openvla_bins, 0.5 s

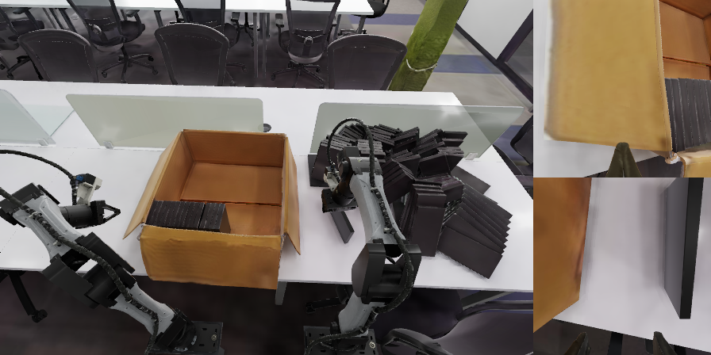R 212 103 816, -10 51 85, 98 -8 16, 47. L -455 105 758, 39 3 92, 90 -21 -38, 0. Camera 890, 1 -63 -78

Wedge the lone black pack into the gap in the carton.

157 136 150 133 129 123 151 128 128 128 128 128 128 0
